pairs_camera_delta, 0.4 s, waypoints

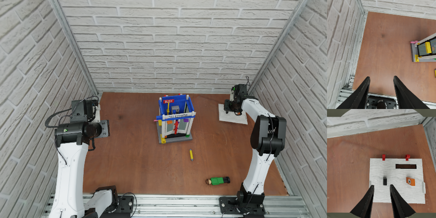R 419 -9 1033, 6 13 99, 99 14 -8, 33. L -272 86 703, -7 8 99, 99 -10 8, 48. Camera 897, 1 -62 -78

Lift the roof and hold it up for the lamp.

R: position x=+3 y=+6 z=+5 rotation rx=-0.7 ry=-0.2 rz=+0.4 grip=-1 | L: position x=+1 y=+0 z=+1 rotation rx=-0.2 ry=+0.6 rz=-0.1 grip=-1
